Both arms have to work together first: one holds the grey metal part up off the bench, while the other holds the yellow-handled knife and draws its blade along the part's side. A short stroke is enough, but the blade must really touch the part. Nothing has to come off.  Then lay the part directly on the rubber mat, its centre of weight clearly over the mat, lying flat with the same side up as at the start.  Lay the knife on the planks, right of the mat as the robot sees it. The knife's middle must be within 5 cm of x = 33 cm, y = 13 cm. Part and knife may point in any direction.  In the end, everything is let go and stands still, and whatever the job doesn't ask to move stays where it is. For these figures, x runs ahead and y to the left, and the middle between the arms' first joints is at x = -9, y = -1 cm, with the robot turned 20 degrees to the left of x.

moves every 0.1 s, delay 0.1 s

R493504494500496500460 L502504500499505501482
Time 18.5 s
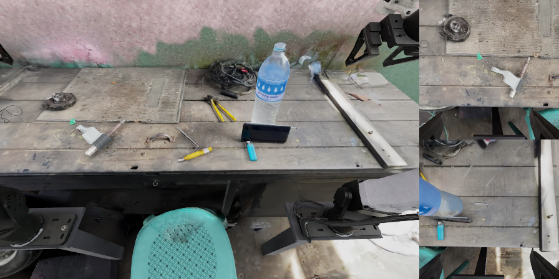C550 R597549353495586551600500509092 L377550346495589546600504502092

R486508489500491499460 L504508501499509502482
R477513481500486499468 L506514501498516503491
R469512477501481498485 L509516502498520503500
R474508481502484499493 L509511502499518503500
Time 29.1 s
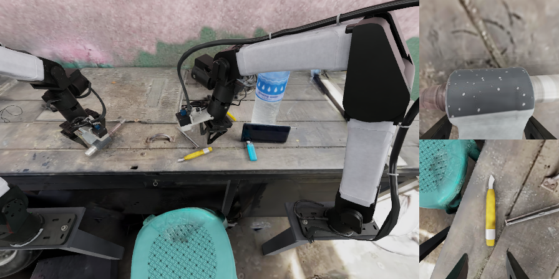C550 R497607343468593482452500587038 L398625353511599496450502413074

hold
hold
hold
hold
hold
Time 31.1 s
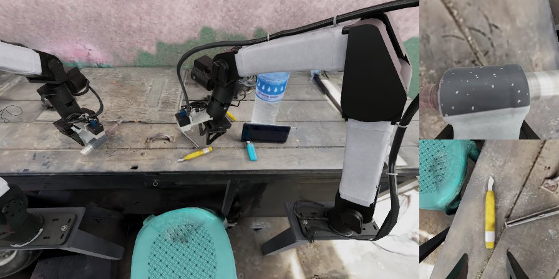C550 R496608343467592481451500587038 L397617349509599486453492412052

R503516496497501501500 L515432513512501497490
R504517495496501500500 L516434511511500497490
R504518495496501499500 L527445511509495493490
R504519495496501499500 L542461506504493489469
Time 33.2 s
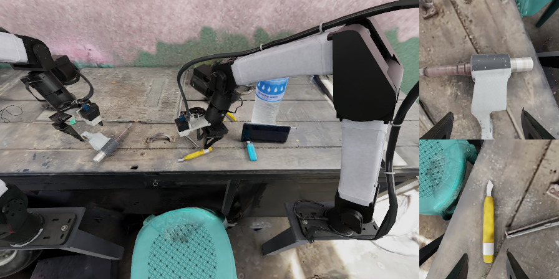C550 R494613342464591479451500587038 L404613347531594485456500410073

L506521492499504495500
L505512493499503496500
L505510493499503497500
L505510495499502497500
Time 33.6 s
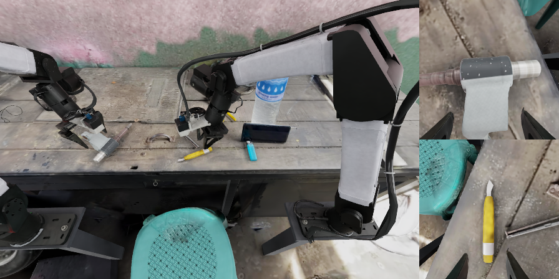C550 R494613342464591479451500587038 L405618346533593485455501411073

L505511494499502498500
L505511493499502498500
L505510493499502498500
L505510493498502498500
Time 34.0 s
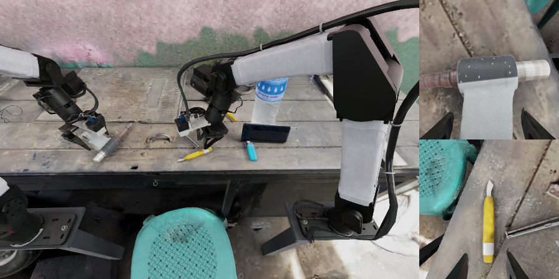C550 R494613342464591479451500587038 L405621346533593485455502411073

L505510493498502498500
L505507493498502498500
L505503493499502498500
L505501494499502498500
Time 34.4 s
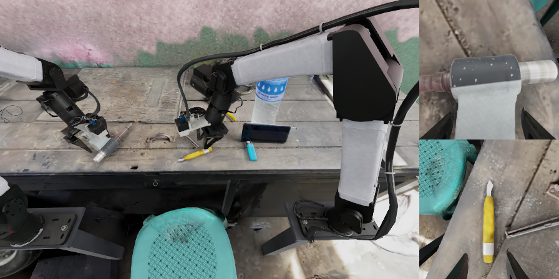C550 R494613342464591479451500587038 L405624346533593484455501411073

L505501495499502498500
L505501495500502498500
L505501496500502498500
L505500495499502498500
L505500495499502498500
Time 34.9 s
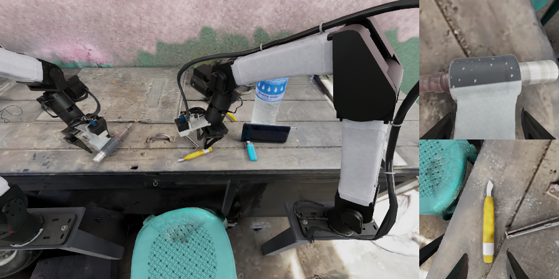C550 R494613342464591479451500587038 L405624346533593484455501411073

L505500496
L505500496
L505500496
L505500496
L505500496
L505500496
L504500496
L503500498
L502499499
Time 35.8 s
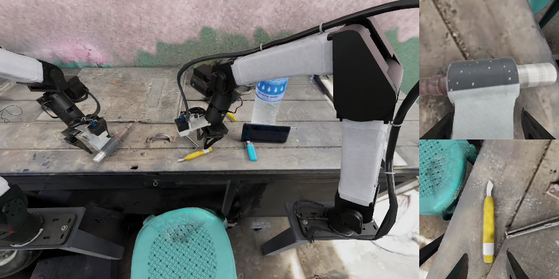C550 R494613342464591479451500587038 L406624345534593484454501411073

hold
hold
L501500499500501500460
L501500500501501500460
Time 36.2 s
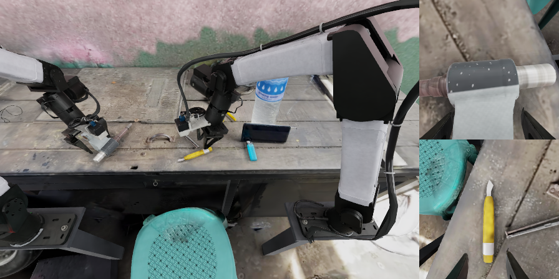C550 R494613342464591479451500587038 L406624345535592484454502411052

L501500499500501500460
L500499498500500500460
L500499498500500500460
L501500498500500500460
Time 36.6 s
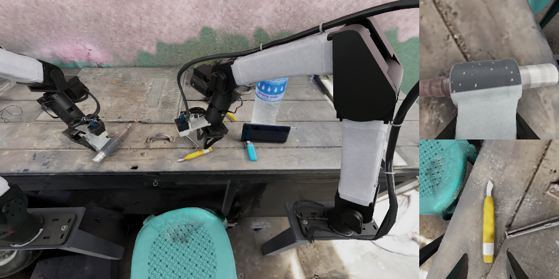C550 R494613342464591479451500587038 L406624345535592484454502411052

L500500498
L500499498
L500499498
hold
L501494498
L502488498
L503478497
L504467497
L507454503503500499490
L509442513508499498490
L508448519511499498490
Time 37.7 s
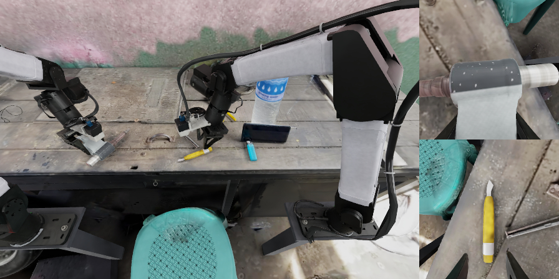C550 R494613342464591479451500587038 L406618339532591474452493413052

L510448518511498497490
L511446512508497497490
L512445510507497497490
R500503500 L523447518509493494490
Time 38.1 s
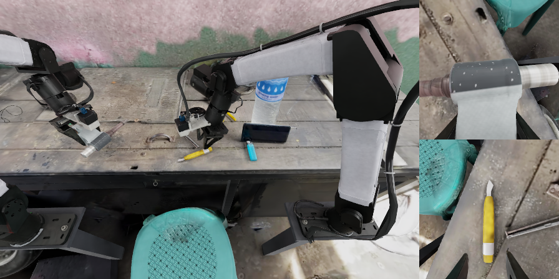C550 R494613342464591479451500587038 L408609340532592475452493413052

R501505500499500501500 L533452523509488492490
R501506499 L534459519507488491490
R502510499 L540463519505485489490
R503514498497501500500 L544466520504482487490
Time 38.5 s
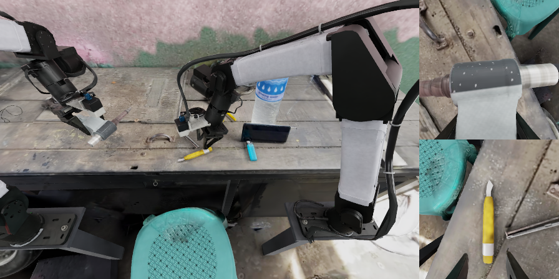C550 R494613343464591480451500587038 L415601344535592481458497409052

R504514497497501500500 L541468521504483487490
R503514498497501500500 L544468522503482486490
R503514498497501500500 L547468523503481485490
R503513499 L544470522503483485490
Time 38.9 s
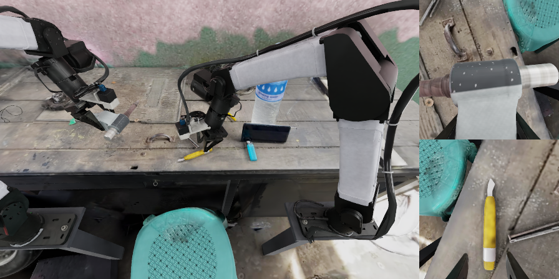C550 R494617342464591478451501587038 L426599349542590487471500404052

R503514498 L546469521501483484490
R503514499 L548468522500482484490
R503513499 L544468521500484484490
R503513498 L544468519499484484490
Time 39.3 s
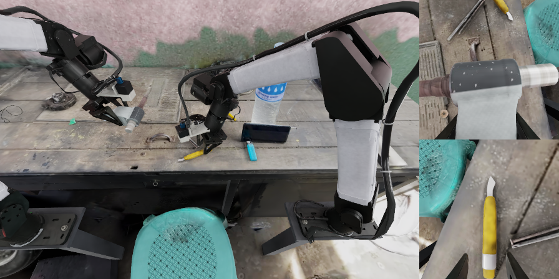C550 R494620342464591478451502587038 L436598353549587494484503401052

R503513498 L541468519500485484490
R503512499 L540468519501486485490
R503511498 L535469514499489486490
R503510499 L530470512499491487490
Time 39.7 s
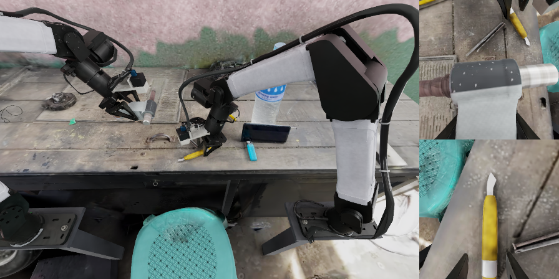C550 R494623342464591478451502587038 L447596357556583501499503400052

R503509499 L527470512500492487490
R502509498 L525468513502494488490
R503508498 L523467511502495488490
R503508498 L523468511503496488490
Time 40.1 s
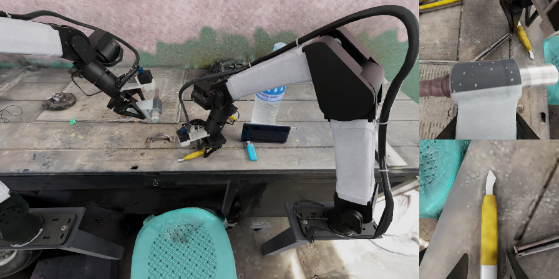C550 R494625342464591478451502587038 L450597358557582503506499400052

R502508498 L523467512504497488490
R503508498 L523467511504497488490
R503509498 L521468510504498489490
R504509497 L518468509504499489490
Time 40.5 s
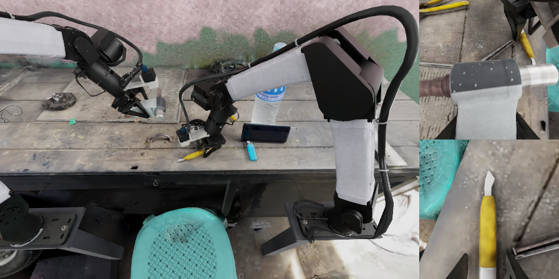C550 R493625342463590478451502587038 L453596359559581505510499401052

R504509497 L515469508504500490490
R505509497 L514469508505500490490
R505509497 L514469508505501490490
R505509497 L514469508505501490490
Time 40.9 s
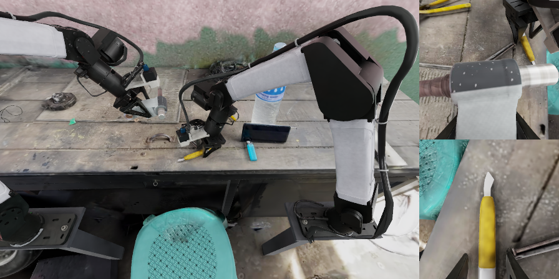C550 R493625342463590478451501587038 L454596360559581506512499401052

R505509497 L513470507505501490490
R505509497 L514470507505501490490
R506508497497501499500 L513470507505502490490
R506509497497501498500 L513470507505502490490
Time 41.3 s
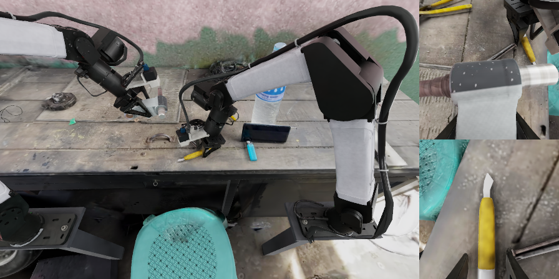C550 R493625342462590478451501587038 L454596360559580506512499401052

R506509497498501498500 L513470507505502490490
R506508497498501498462 L513470507505502491490
R506509497498501498462 L513470507505502491490
R507508497498501498485 L513470507505501491490
